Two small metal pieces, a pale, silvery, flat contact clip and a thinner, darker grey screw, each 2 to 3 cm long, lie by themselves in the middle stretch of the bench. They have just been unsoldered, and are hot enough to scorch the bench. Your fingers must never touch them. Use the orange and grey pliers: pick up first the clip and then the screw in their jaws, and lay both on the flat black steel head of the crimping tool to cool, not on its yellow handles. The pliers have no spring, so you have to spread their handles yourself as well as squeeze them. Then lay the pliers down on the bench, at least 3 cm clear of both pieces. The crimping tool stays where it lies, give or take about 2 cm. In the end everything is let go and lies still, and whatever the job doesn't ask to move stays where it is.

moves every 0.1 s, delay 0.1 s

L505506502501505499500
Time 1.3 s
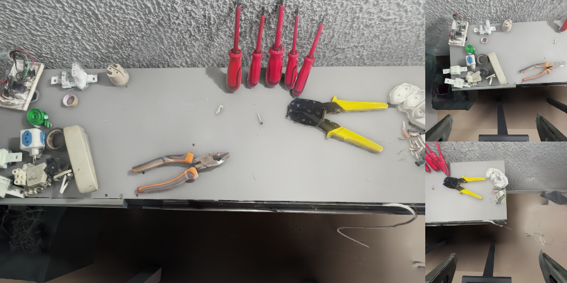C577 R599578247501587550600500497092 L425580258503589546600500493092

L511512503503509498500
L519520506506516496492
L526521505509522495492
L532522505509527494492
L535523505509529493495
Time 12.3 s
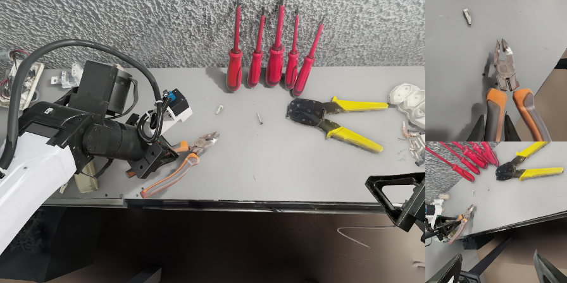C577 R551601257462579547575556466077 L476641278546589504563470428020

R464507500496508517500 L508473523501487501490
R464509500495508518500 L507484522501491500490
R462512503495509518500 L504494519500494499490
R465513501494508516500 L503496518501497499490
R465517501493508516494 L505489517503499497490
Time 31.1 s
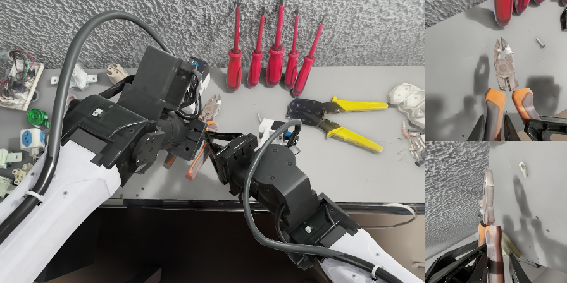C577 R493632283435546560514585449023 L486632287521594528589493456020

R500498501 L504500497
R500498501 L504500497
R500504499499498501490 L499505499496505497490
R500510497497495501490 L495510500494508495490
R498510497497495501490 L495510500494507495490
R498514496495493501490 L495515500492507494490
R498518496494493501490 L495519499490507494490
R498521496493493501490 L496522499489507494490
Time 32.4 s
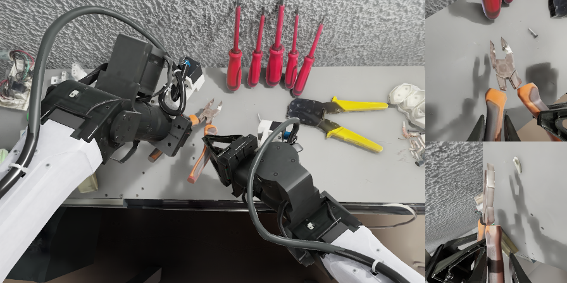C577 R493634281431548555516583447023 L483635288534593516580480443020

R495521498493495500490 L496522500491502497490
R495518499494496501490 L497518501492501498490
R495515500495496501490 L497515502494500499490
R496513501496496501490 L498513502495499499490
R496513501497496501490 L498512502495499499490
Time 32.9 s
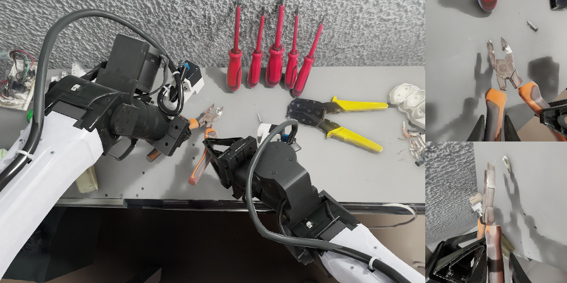C577 R493636280431549552516582444023 L482638287536593511578476442020

R496512501497496501490 L498512502495499499490
R496513501497497500490 L498512502495498499490
R495510501497497500490 L498509502496498500490
R495505502 L499504502
R496500501 L500499502
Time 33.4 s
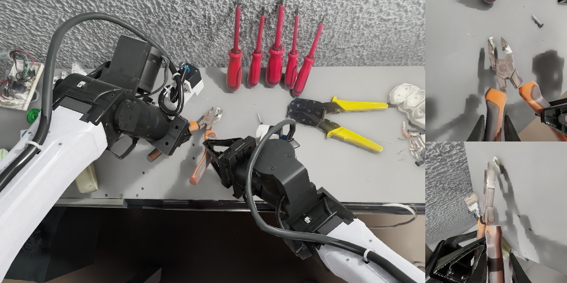C577 R492639281429551549516579442023 L481641287536593507578474443020

R498499500 L501498501
L502498501
L502499500
hold
hold
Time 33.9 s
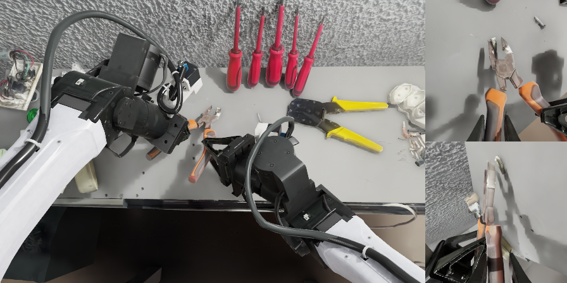C577 R492639281429550549516580442023 L481641288536593508578474443020

hold
R500504499 L501503500
R501506500499500500490 L501506500
R502509500 L500509500498500500490
R502509500498500501490 L500509499
R503509500 L500509500
R502508500 L500508500499500500490
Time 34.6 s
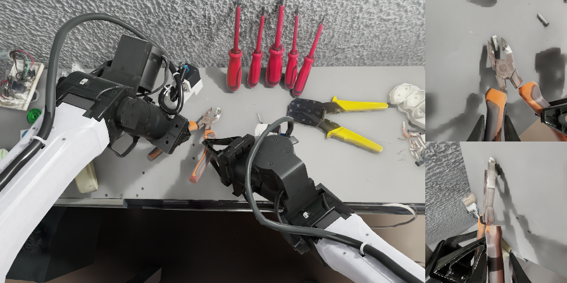C577 R492641281428551547517578440023 L481643288536593506579473444020

R502506500 L500506500
R502505500 L500505500
R502504499 L500504500
R502504499 L500503500
R502504499 L500503500
R502504499 L500504500
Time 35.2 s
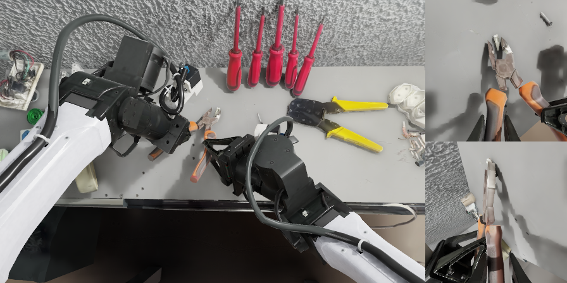C577 R492642281428551547516579440023 L481644288535593506579474444020

R502504499 L500503499
R502503498 L500503499
R502503498 L500503498
R502503498 L500503498
R503503498 L500503498
R502503499 L500503498
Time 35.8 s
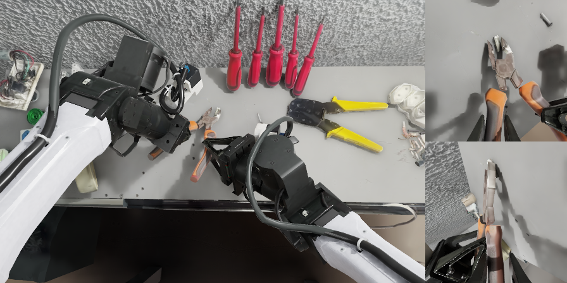C577 R492642281428550548516579441023 L481644288536593506578474444020

R502503499 L500503498
R502503499 L500503498
R502502499 L500503498
R502502499 L500502498
R501502499 L500502498
R501502499 L500502498
R501502499 L500502498
R501502499 L500502498
R501502499 L500502498
R501502499 L500502498
R501502499 L500502498
R501502498 L500502498
R501502498 L500502498
R502501498 L502501496500496503490
R502501498 L505501494501492505490
R502501498 L507500492501489507490
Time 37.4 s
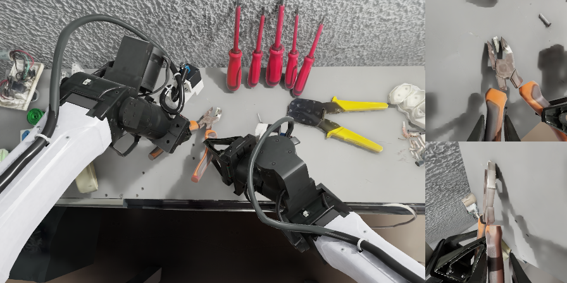C577 R493642282428550548517580442023 L482644288536593507579474444020

R502500498 L508499491501487509490
R502500498 L508499491502488509490
R501500498 L508500491502488509490
R501500498497501501490 L506500493502491508490
R500498499497501501490 L504498494503492508490
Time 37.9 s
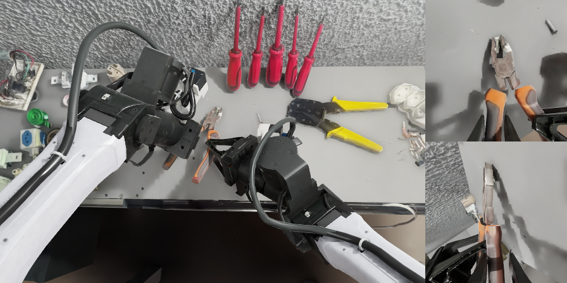C577 R494643281428551548518580442023 L485644286528595512587480456020

R500497500497501501490 L504497494504491509490
R500497500498501502490 L504497494504492509490
R498497500498501502490 L503497495503494508490
R497498500497501502490 L501498496503496507490
R496497500497502502490 L501498497503497506490
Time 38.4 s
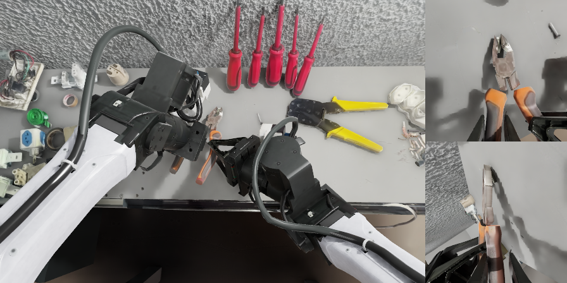C577 R495643281429551548519580443023 L486644286524596515590483460020

R496497500497502503490 L500498496503497506490
R496497500497502503490 L500498496503497506490
R495497500497501503490 L500498496503497506490
R495497500497501503490 L500498496503497506490
R495497500497501503490 L500498497503497506490
R495487499500502502490 L500488495505497506490
R494477498503502502490 L501478494508497506490
R494464496506501502490 L501464493512497505490
R492451497510502502490 L501451494516498505490
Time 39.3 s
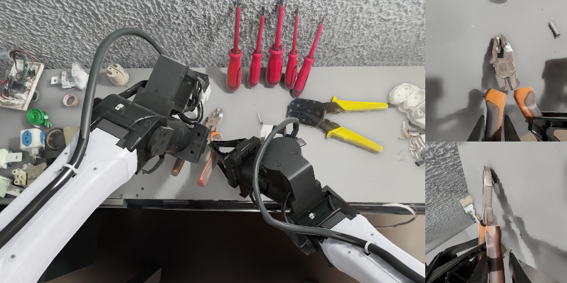C577 R495642279429552547520579442023 L487644283523596515591484463019

R492454502511502503490 L501453500516499504490
R492458508511502504490 L501457506515500504490
R493467509509502503490 L501466507512500503490
R493471508508502503490 L502471506511500502490
R493471508508502503490 L502471506511500502490
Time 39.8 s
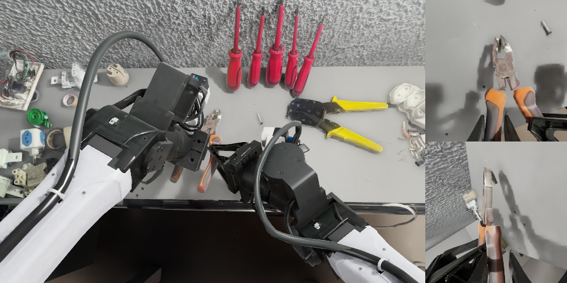C577 R495638278429552548520580444023 L486639282521596519592488463019

R493471508508502503490 L502471506511501502490
R493471508508502503490 L502471506511501502490
R493471508508502503490 L502471506511501502490
R502471508508502503490 L511471506511501502490
R510471508509502502490 L521471506512501501490
R523471509510502502490 L534470507513501500490
R531470510510502501490 L544470509513501499490
R525470512510502501490 L538470513513501499490
R526472513511502501490 L541472513513501498490
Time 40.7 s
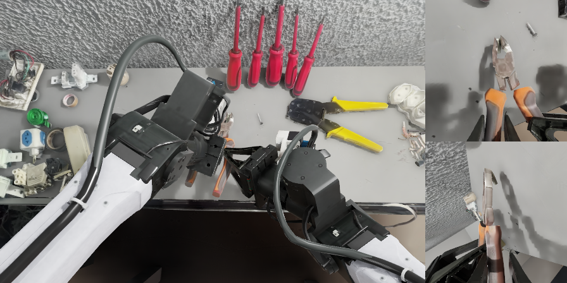C577 R503638276430552549521580444023 L494639280521596521592488462019

R529473512511501500490 L545473512513501498490
R524473511510501501490 L539473512512501498490
R525471512511501500490 L541472512513500497490
R528471512511501500490 L545472511513500497490
R523471511510500501490 L539472511512500497490
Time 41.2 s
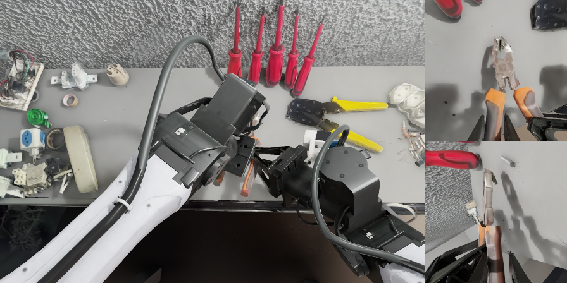C577 R517638277433553552522581446023 L508639281524594523591487460019

R525471511510500501490 L541472511512500497490
R529471511511500501490 L545472511513500497490
R522471510510500501490 L539472510512500498490
R522472509510499501490 L539473509512499498490
R523471510510499501490 L538473509512499498490
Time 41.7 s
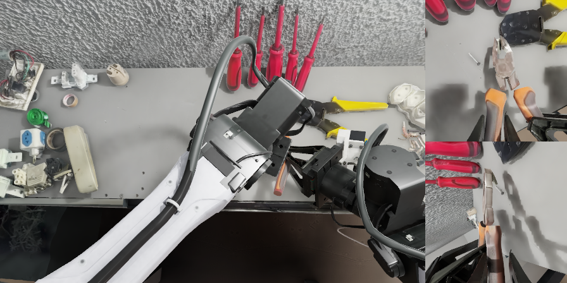C577 R528638277435554554523581447023 L520639281526593524590486458019

R521472509510499501490 L538473509512499497490
R516476509509498501490 L533478509510498498490
R512479510508498502490 L527481509509498498490
R509481509507498502490 L525483509509498498490
R506481509507497502490 L522483509509498498490
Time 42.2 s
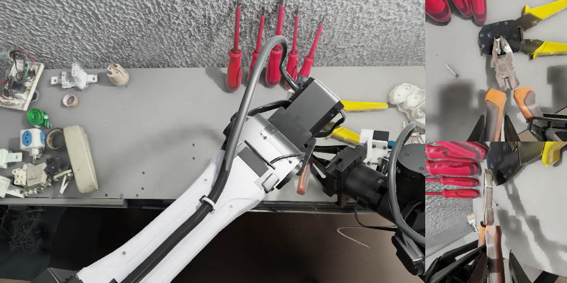C577 R539639278437555556524581447023 L531640282528593525589484457019

R503481509506497503490 L520483509508498499490
R499479509507497503490 L516482509508498499490
R497482508506497503490 L513484509508497499490
R496484509505497503490 L511486508507497499490
R496486509505497503490 L511488509507497499490
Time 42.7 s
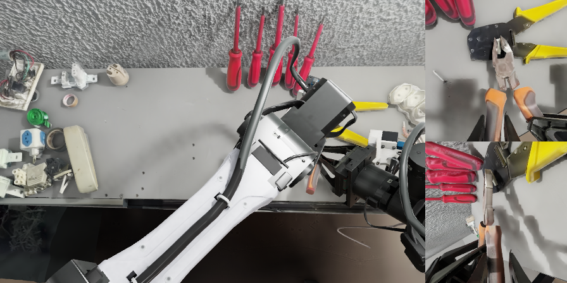C577 R542640278438556556524581446023 L534641282529593524588483456019

R496487510504497504490 L511490509506497500490
R495486510505497504490 L509488509507497500490
R493485510505496504490 L508487509507497500490
R493485510505496504490 L507487509507497500490
R492484510505496504490 L507487509508497500490
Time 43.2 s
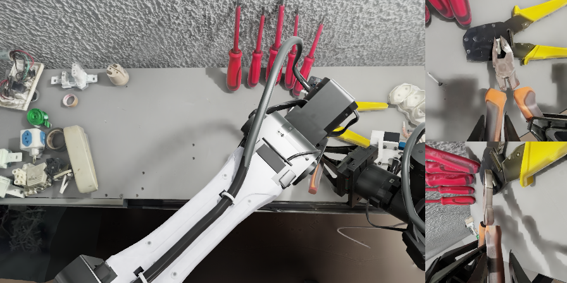C577 R543640278439556555524580445023 L535642282529593522588483456019

R492484509505496504490 L507487509508497499490
R492484509505496504490 L507487509508497499490
R492484510505497503490 L506487509507497500490
R492484509505497503490 L505488508507498500490
R491484509505497504490 L505487508507498499490
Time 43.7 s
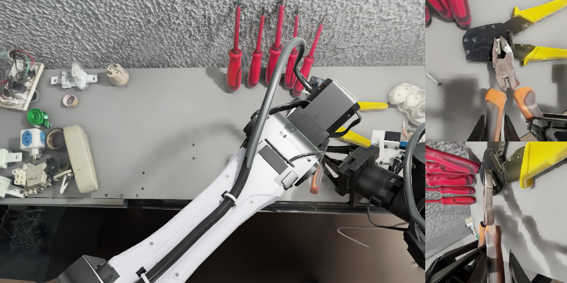C577 R544641278438556555524580446023 L536642282529593523589483457019

R491484509505497504490 L504487508507498499490
R491484509504497504490 L504488508506498500490
R491484508504497504490 L504488507506498500490
R491484508504497504490 L504487507506498499490
R491484508504497503490 L504488507506498499490
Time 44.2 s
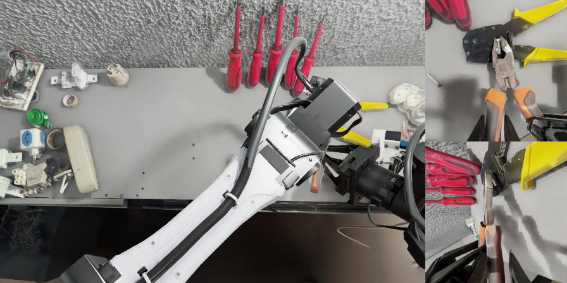C577 R544641278438556556524581446023 L536642283529593524589483457019

R491485508504497503490 L504488507506498499490
R493487506504496504490 L503490506505500499490
R495489505503495504490 L501492505504502498490
R497492503502494504490 L500494505503504497490
R499494502502493504490 L499496503501506497490
R499496499501491505490 L495498501499508497490
R501499497500490504490 L492500500498510496490
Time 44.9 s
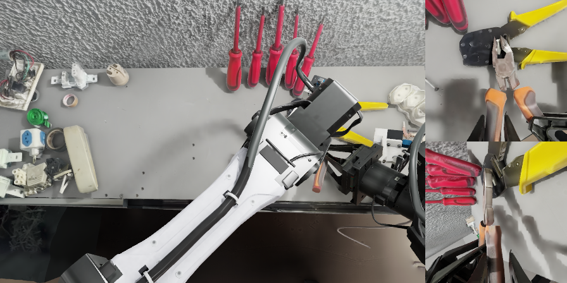C577 R546641279436554554524581446023 L537643283532592523587481455019

R499491498503491503490 L492491500500508497490
R496483498505493502490 L492483500503506498490
R494477498507494502490 L492476499505504499490
R494471498509494501490 L491470499507503500490
R487470493509491501490 L482469494507500499490
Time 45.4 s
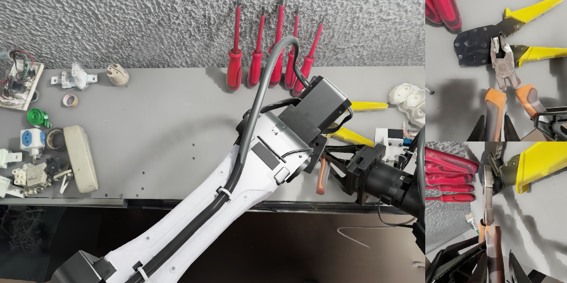C577 R546641277433554551524581446023 L537643282536591520585478452019

R479470490510487501490 L474469489507496499490
R473474488509484501490 L467472485506493500490
R471478488508483500490 L466476485505491500490
R472480490508483500490 L466479487505490499490
R471479493509483500490 L466478489506489499490
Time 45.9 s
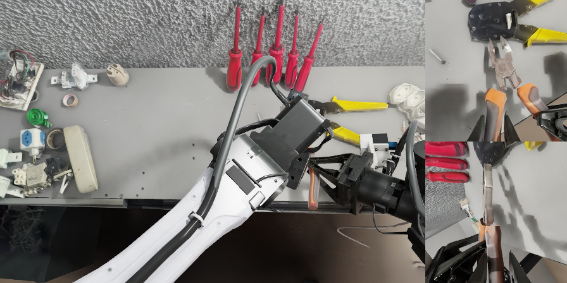C577 R538640270425554539531580448023 L527642274535591521589475461019

R471480495509483500490 L466478491507489500490
R472481497509483501490 L467480493507489500490
R477484500509486501490 L473481497507492501490
R480489504508487502490 L476486501506493501490
R482492506507489502490 L479489505505494501490
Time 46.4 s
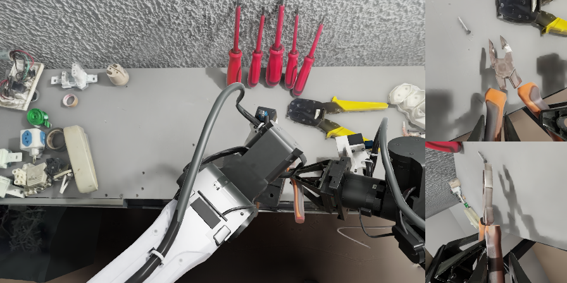C577 R530639266420554527538579452023 L519641268533591525593474473019

R483493507506489502490 L480491506504495501490
R485491508506490502490 L481489507504497501490
R487488508507491502490 L483486507506498500490
R490488509508493502490 L486486509506500500490
R492490511507494502490 L488487511505501501490
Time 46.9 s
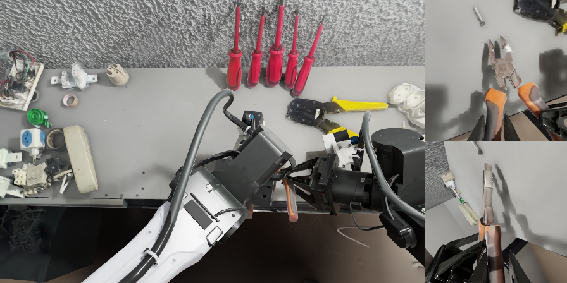C577 R527641266419555520541578453023 L516644268531592525594474479019

R493491513506494502490 L489489513505502501490
R494492513506494502490 L491489514505502500490
R495492510506496502490 L493489511505503500490
R497492508506497502490 L494489510504503500490
R498492507506497501490 L495489509504503500490
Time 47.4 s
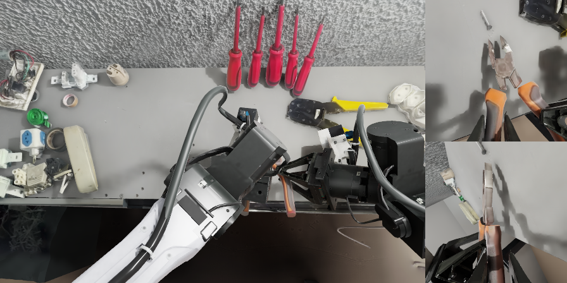C577 R526641268418554518541579454023 L514644269531592526594474480019

R498493507506497501490 L495489509504503500490
R497492507506497501490 L495489509505503500490
R497492507506497501490 L495489509505503500490
R498493506506497501490 L496490508504502501490
R498493505506497501490 L497490506504502501490
R498493504505497501490 L498490505504501501490
